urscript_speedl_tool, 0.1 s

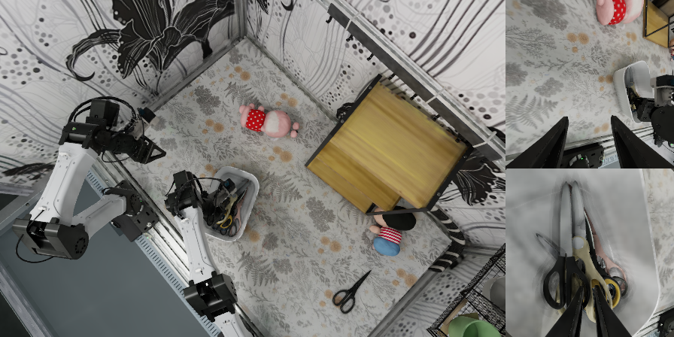R -109 943 38, 40 92 -3, 65 -31 -69, 18. L -306 833 225, 55 83 7, 71 -42 -57, 58. Camera 997, 0 98 19, 100 0 0

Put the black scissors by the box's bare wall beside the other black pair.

speedl(in_tool([-0.001, 0.016, -0.008, -0.05, 0.00, 0.02]), a=5) # right
rq_move(255) # right
speedl(in_tool([0.000, 0.000, 0.000, 0.00, 0.00, 0.00]), a=5) # left
rq_move(86) # left
